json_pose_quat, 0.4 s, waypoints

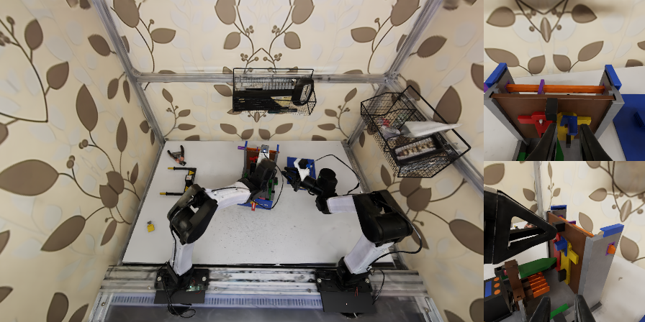R 405 -116 163, 64 76 -10, 77 -64 0, 21. L 447 -19 190, 94 -16 -32, -16 -99 1, 23. Camera -127 70 889, 63 1 -78, 1 -100 -1
{"right": {"position": [0.405, -0.116, 0.163], "rotation": [0.283, -0.672, -0.314, -0.608], "gripper": 0.021}, "left": {"position": [0.447, -0.019, 0.190], "rotation": [0.053, 0.808, -0.063, 0.583], "gripper": 0.023}}

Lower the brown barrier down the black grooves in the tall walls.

{"right": {"rotation": [0.282, -0.674, -0.313, -0.606]}, "left": {"position": [0.446, -0.023, 0.167], "rotation": [0.044, 0.822, -0.064, 0.565]}}
